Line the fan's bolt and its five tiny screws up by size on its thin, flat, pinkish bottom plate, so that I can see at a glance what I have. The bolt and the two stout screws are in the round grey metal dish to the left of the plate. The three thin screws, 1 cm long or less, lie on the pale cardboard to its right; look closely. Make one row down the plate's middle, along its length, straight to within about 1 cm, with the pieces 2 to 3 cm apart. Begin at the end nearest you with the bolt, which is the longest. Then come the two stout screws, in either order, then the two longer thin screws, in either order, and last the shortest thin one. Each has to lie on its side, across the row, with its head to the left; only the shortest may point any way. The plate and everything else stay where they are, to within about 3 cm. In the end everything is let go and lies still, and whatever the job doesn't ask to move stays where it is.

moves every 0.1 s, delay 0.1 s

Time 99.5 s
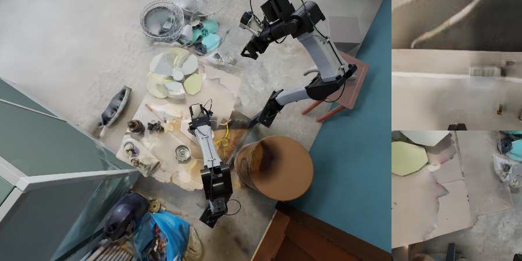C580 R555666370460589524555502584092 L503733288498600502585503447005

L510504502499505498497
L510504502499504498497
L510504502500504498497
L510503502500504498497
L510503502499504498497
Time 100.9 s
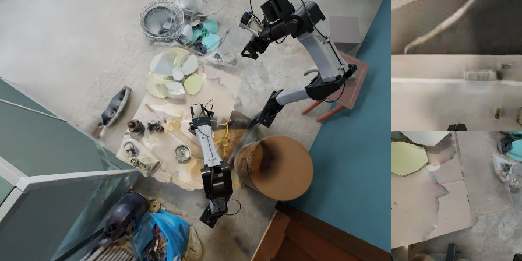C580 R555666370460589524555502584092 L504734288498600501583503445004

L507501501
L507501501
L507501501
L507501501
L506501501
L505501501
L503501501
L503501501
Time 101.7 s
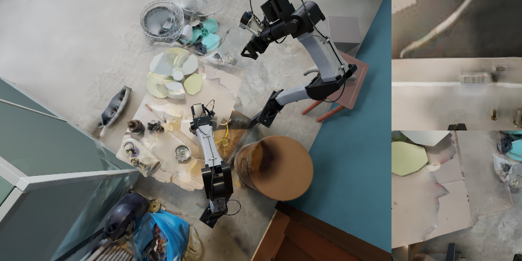C580 R555666370460589524555502584092 L505734288498600501582502443004

L503501501
L507505498498500496497
L511510496497500493497
L510513496495499494497
L508515495495499495497
L506514496495500496497
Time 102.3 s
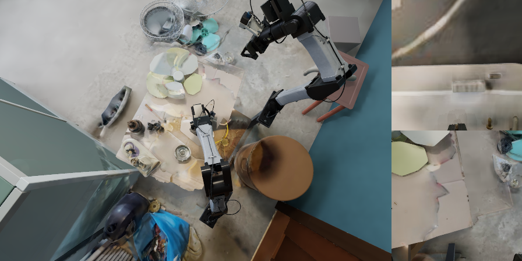C580 R555666370460589524555502584092 L506736288501600500582499443004

L505513496496499497497
L505517495495499497497
L505521494493499496497
L506521493493499496497
L505521493494499496497
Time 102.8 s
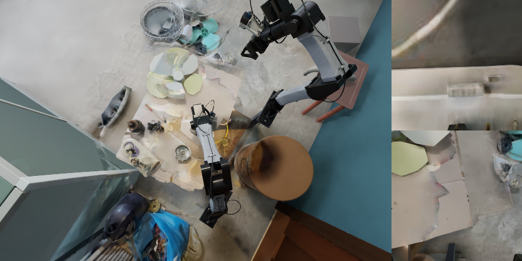C580 R555666370460589524555502584092 L507737287502600497582497443005

L506521492494499496497
L506521492494499496497
L506521492494499496497
L506521492494499496497
L506521492494499496497
L506521492494499496497
R498502497501500501460 L506521492494499496514
R497504493501499501460 L506521492494499496513
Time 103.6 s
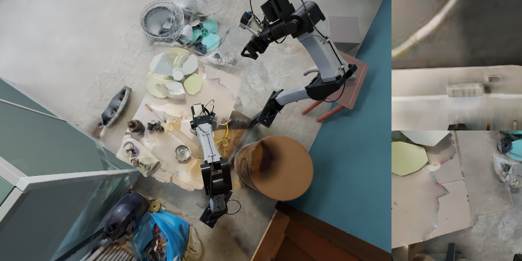C580 R555666370460589524555502584082 L507737287502600497582497443006

R490516485500496500460 L505521493494499497509
R485525479499493498463 L501521495495499498500
R480536474498489494475 L500497502502499500500
R477542473497486492493 L499473508510499501500
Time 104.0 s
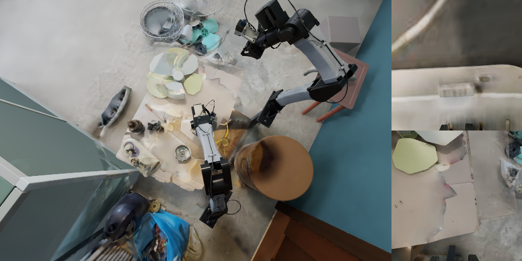C580 R550671365458589520547502588021 L508737287503600496582495443016

R475545473497484490500 L499468507509499501500
R474547474497482489500 L499463506508499501500
R472551475498481487500 L497455497507499501500
R472552475499480487500 L493448490507499501500
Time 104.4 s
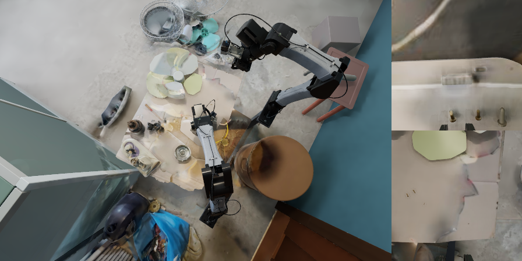C580 R541684355463592509529502596017 L508733286503600498582497443016

R472552476500480487500 L486441477510499503500
R473552476501480486500 L480441464511499504500
R474553476502479486500 L475454449507499504500
R474554477503479486500 L474466444504500504500
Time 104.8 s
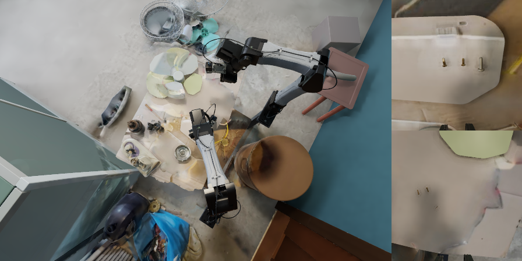C580 R530700347474596500507501600017 L505718277502600504582501443016

R476555479504480486500 L474476442501500504500
R478554481504480486500 L474479442500501504500
R482548487504484489500 L474479442500501504500
R483541492504488493500 L474479442499502504500
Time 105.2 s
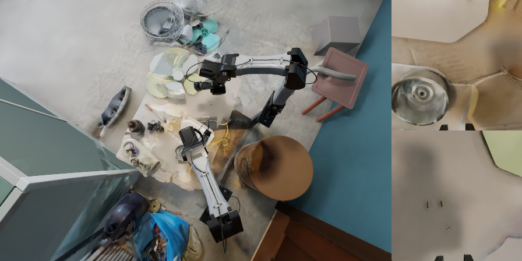C580 R523718339490599497485501599017 L498711258500600504583502445016

R487530498504492498500 L475482445499502503500
R492525500503495499500 L476484448498503503500
R498520501502497498500 L480489454497504501500
R504520499501498496500 L482492459497504500500
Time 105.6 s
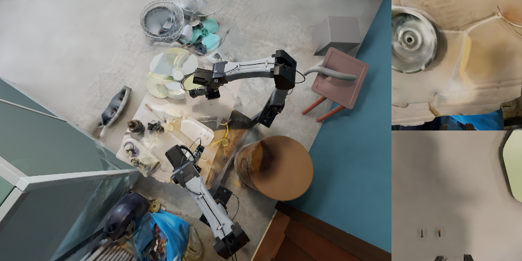C580 R518727338490600499478499597017 L490707240500600501584500446016

R506516499501499496500 L485491467498504500500
R505512499501499497500 L488489472500503501500
R505510499501499497500 L492488480501503502500
R505510499501499497500 L494488485502502503500
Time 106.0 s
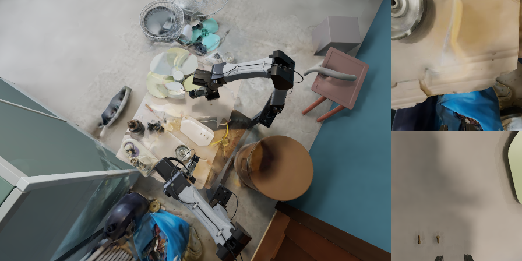C580 R518729338491600499477499597017 L486706230503600497583496445016

R505510499501499497500 L496490491501502503500
R505510499501499497500 L497491494501501503500
R505509499501499497500 L497492496501500503500
R505509499501499497500 L497492496501499503500
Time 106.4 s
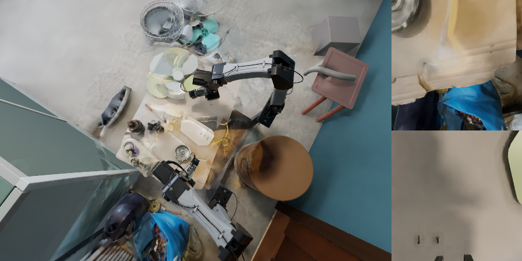C580 R518729338491600499477499597017 L485705228503600497582496442016

R504508499 L497492496501499503500
R503507499 L497492496501498503500
R503506499 L497492496501498503500
R503506498 L497492496501498503500
R503506498 L497492496501498503500
R503506498 L497492496501498503500
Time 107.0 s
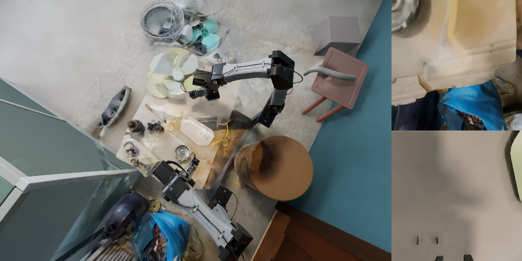C580 R518730338492600499477499597017 L485705228503600497582496442016

R503506499 L497493498502499503500
R503506499 L497494499502499503500
R503505499 L498496500
R502504499 L498497501
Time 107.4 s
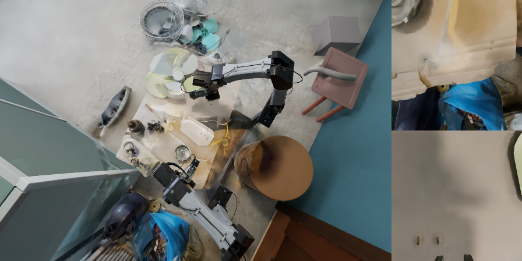C580 R518730338493600500477499597017 L485704227501600498582498443016

R502504499 L498498501
R502504500 L498498501
R502504500 L498498501
R502504500 L498498501
R502503500 L498498501
R502503500 L498498501
R501503499 L498498501
R501503499 L499498501
R501503499 L499498501
R501502500
R501502500
R501502500
R503507496498500497500
R505512492497500495500
R507515489495500494500
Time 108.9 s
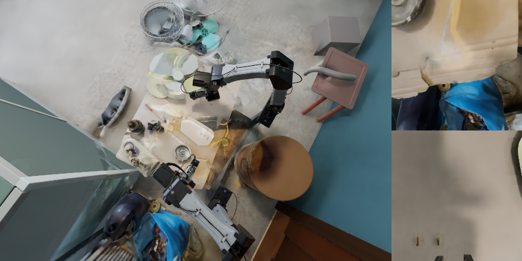C580 R519732338494600499476499597017 L485703227500600499582499443016

R508515487494500493500
R509515489494501494500
R508515491495501494500
R508515492496501494500
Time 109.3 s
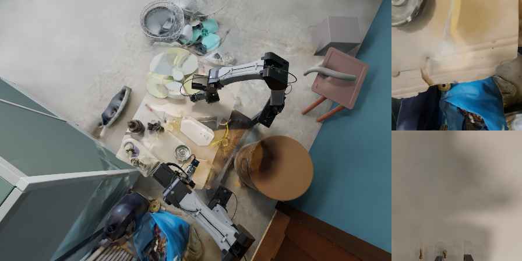C580 R520737336500600497476503597017 L485703227500600499582499443016

R508515493496501494500
R508516493496502493500
R510520493496502492500
R509520493496502492500
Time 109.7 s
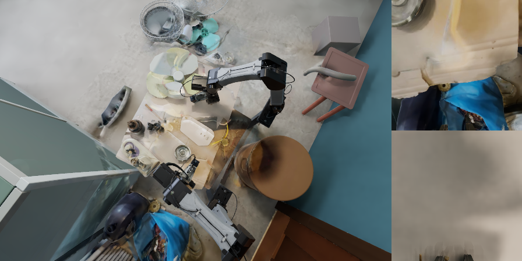C580 R521738336502600497476504597017 L485703227500600499582499443016

R510520493496501492500
R511520493496501492500
R511520493496501492500
R511520493496501492500
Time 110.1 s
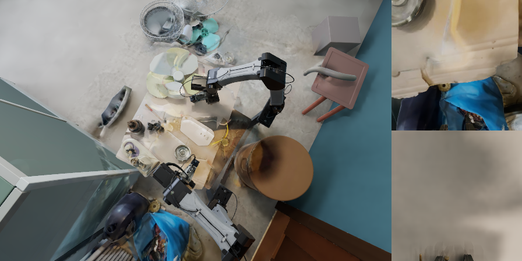C580 R521738336503600496476504597017 L485703227500600499582499443016

R511520493496501492500
R511520493496501492500
R511520493496501492500
R510520493496501492483
R511520493496501492483
R512520489494501493500
R512520489493501493500
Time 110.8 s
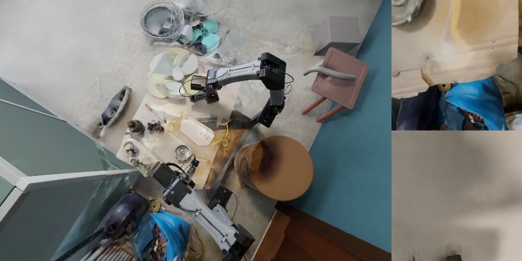C580 R521738337503600499476502597002 L485703227500600499582499443016

R512520489493501492500
R512520489493501492500
R504495490495501501499
R496471491496501509499
R497465491496501509499
R496459492496501510499
R494457484497498508499
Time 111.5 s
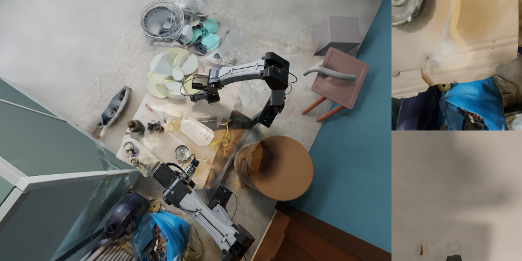C580 R520734336499600497476502597002 L485703227500600499582499443016

R491455476498495506499
R480456461499487508499
R470457453500481510499
R469465447500476509499
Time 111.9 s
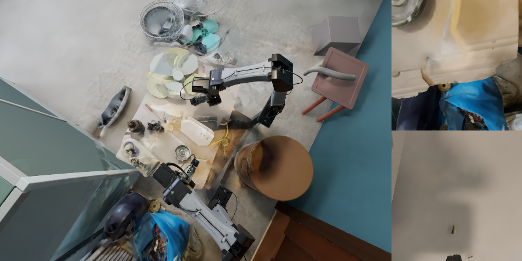C580 R520726328499600497467503594002 L485703227500600499582499443016

R470475447501474506499
R471488448502474503499
R473497449503474501499
R474501451503475501499
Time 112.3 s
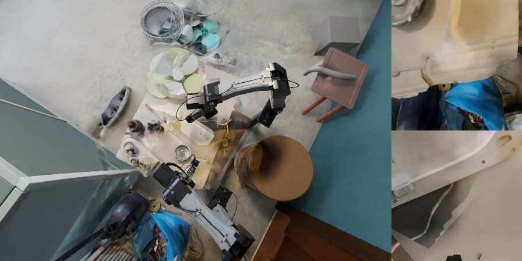C580 R511721309495600496441500581002 L485703227500600499582499443016

R474503454502475501499
R478509462502479501499
R481515469502482500499
R487517482502488500499
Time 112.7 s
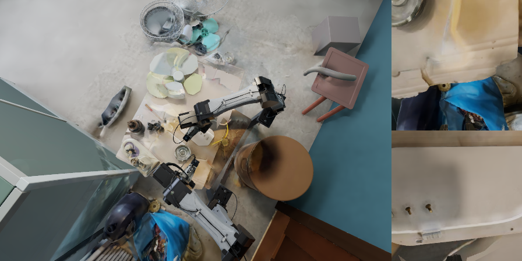C580 R504725294498600498423500563002 L485703227500600499582499443016

R490517492501493501499
R492510499500496502499
R494506500
R500505501
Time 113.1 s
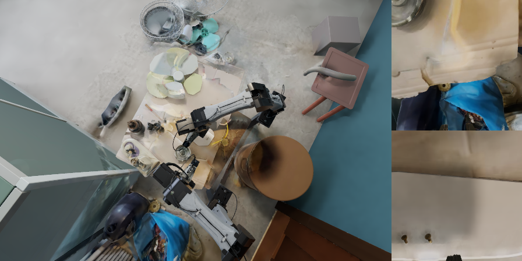C580 R502731290497600498417499556002 L485703227500600499582499443016

R501505502
R501504502
R500503502
R500503502
R500503502
R500503502
R500503502
R500502502
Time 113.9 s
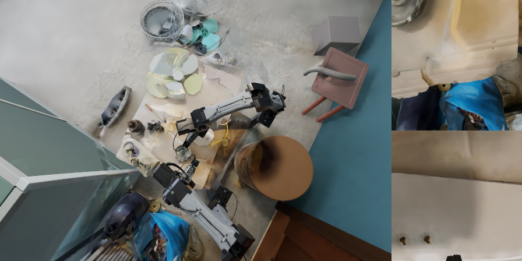C580 R502731290497600498417499556002 L485703227500600499582499443016

hold
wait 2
R498504502501501500499
R496508503502501501499
R496511503503501500499
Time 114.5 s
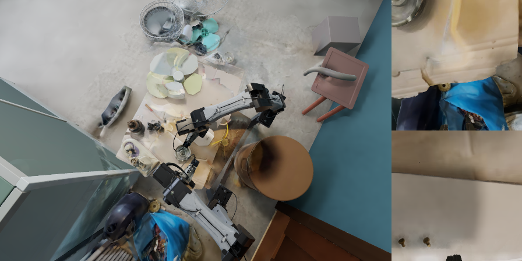C580 R501732290498600499417499555002 L485703227500600499582499443016

R499512503503501499499
R501512503502501498499
R501511502501501498499
R503511502501501497499
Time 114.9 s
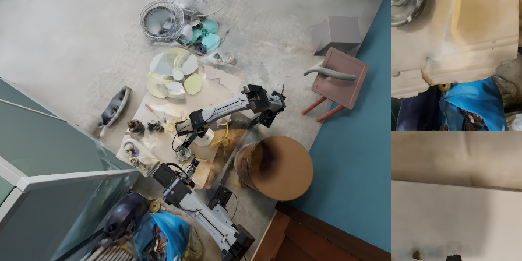C580 R501736291499600501417498555002 L485703227500600499582499443016

R503512501501501497499
R504513501501501497499
R505516502501501496499
R506520502502501494499
R507524502502501494499
R507524502502501494499
R507523503502501494499
R507523503502501494499
R507523503502501494499
R507523503502501494499
R507523503502501494499
R507523502502501494499
R507523502502501494499
R507523503502501494515
R507523503502501494515
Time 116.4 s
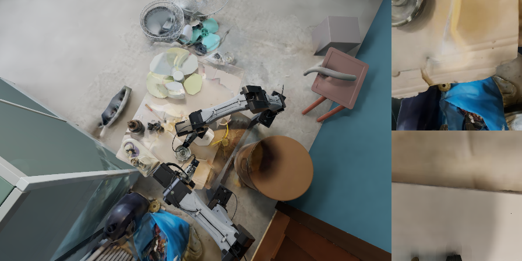C580 R501738291500600502417499555003 L485703227500600499582499443016

R507523502502501494511
R511524501501501492500
R511524501501501492500
R511524501501501492500
R504494499499501500500
R497465497496501507500
R499458497496501507500
R499451497496501507500
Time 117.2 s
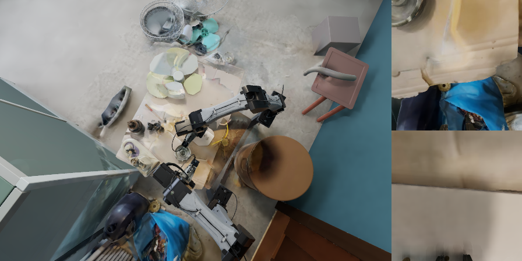C580 R500737292497600503417496556016 L485703227500600499582499443016

R505444508496505508507
R508440518495509509507
R518445535494518509500
R525456550494527507500
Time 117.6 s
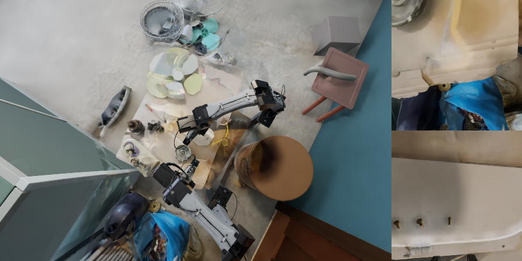C580 R503726295493600501419494558022 L485703227500600499582499443016

R530473558494532504500
R529484557494534503500
R529493553494533502500
R527497549495531502500
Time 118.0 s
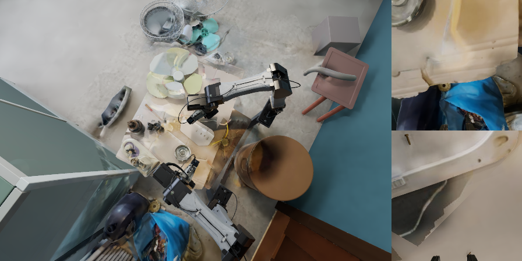C580 R513721315493600502441494580022 L485703227500600499582499443016

R522506539495527502500
R518513531496524501500
R510518516496517500500
R504519505496512500500
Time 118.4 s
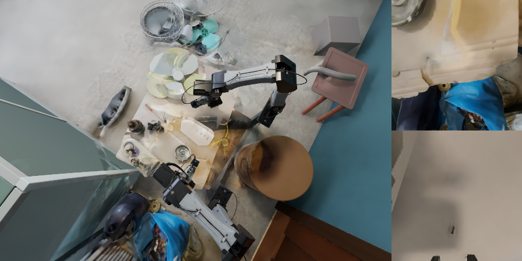C580 R520727330496600502465496593022 L485703227500600499582499443016

R499513498497507501500
R501512497497505500500
R502506498497504500500
R501501498497503501500
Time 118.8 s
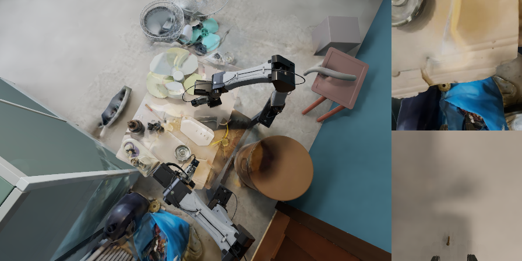C580 R521732330495600502470497595022 L485703227500600499582499443016

R500499498497503501500
R500499498497502501500
R500498498498503501500
R500498498498503501500
R500498499498503501500
R499498499498502501500
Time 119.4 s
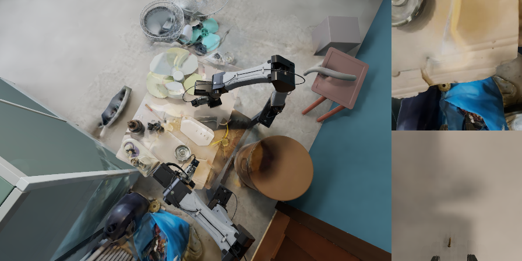C580 R521732330496600502470497595022 L485703227500600499582499443016

R499498499498502501500
R500498499498502501500
R500498499498502501500
R500498498498502501500
R499498498498502501500
R499498499498502501500
R499498499498502501500
R499498499498502501500
R499498498498502501500
R499498498498502501500
R499498499498502501500
R500498499
R499498499
R499498499
R499498499
R499498499
R499498499
R499498499
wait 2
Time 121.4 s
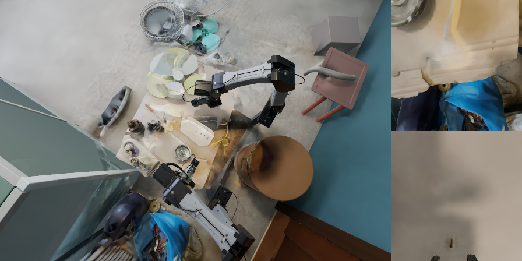C580 R521732330495600500472498596022 L485703227500600499582499443016

hold
R501503502501501499500
R502507504502501497500
R504511504502501496500
R505515504502500495500
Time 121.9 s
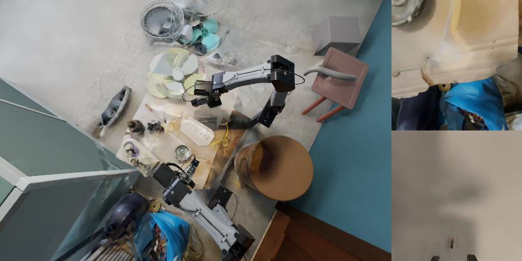C580 R521733330496600500473499596022 L485703227500600499582499443016

R505515504502500495500
R506516503502500494500
R507517503502500494500
R507516503502500494500
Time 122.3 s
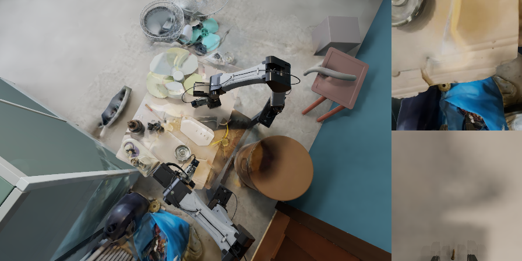C580 R522737330501600500473501596022 L485703227500600499582499443016

R507516503501500494500
R508518502501500493500
R508518502501500493500
R508518503502500493500
R508518503502500493500
R508518503502500493500
R508518503501499493500
R508518503501499493500
R508518503501499493500
R508518503502499493500
R508518503502499493478
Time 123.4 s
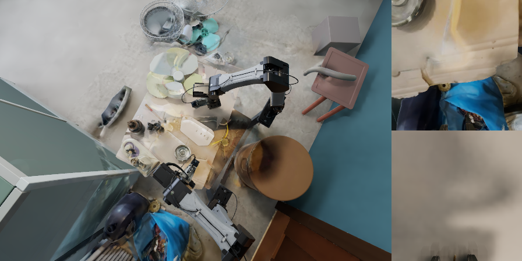C580 R523738330502600499473501596022 L485703227500600499582499443016

R508518503502499493478
R509518501501499493494
R509518501501499493500
R509518501501499493500
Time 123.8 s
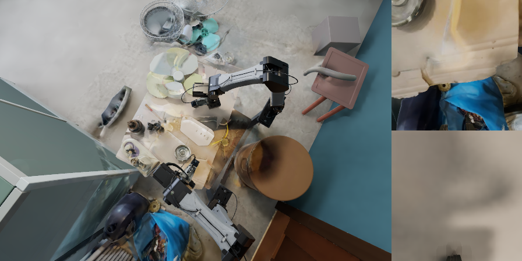C580 R522738330502600500473500596001 L485703227500600499582499443016

R509518501501499493500
R502495502501499501499
R495473502502499509499
R496467502502499509499
R495463502502499508499
R493462494500507506499
R488461487499516504499
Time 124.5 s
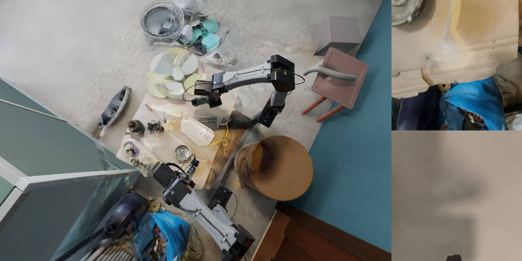C580 R522732330498600501474499597001 L485703227500600499582499443016

R476459478497531507499
R469462469495543508499
R470472465493552506499
R472482464492557503499
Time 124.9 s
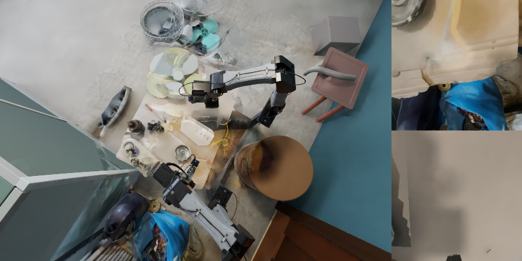C580 R517723325494600499503501600002 L485703227500600499582499443016

R474492464492559499499
R475496464492560498499
R474497464494561498499
R474496464495562498499
